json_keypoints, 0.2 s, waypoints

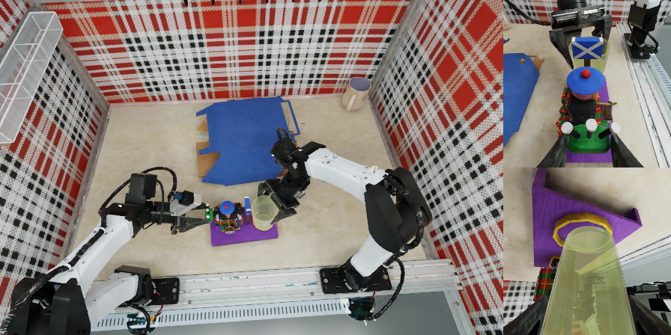R 192 -59 111, -32 55 -77, -87 -49 2, 76. L 179 119 146, 6 -92 -40, -100 -7 0, 42. Camera -111 3 874, 51 -3 -86, -6 -100 0
{"right": {"points": [230.8, -124.4, 203.7, 234.0, -35.5, 109.9, 150.1, -82.3, 111.9]}, "left": {"points": [172.4, 228.5, 194.3, 148.3, 116.6, 146.5, 210.6, 120.7, 146.3]}}

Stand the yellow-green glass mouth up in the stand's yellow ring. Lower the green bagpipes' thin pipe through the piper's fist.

{"right": {"points": [228.1, -119.5, 188.7, 223.6, -30.6, 97.5, 149.4, -73.4, 99.7]}, "left": {"points": [172.8, 228.3, 191.7, 139.8, 116.1, 144.1, 218.1, 120.8, 143.4]}}
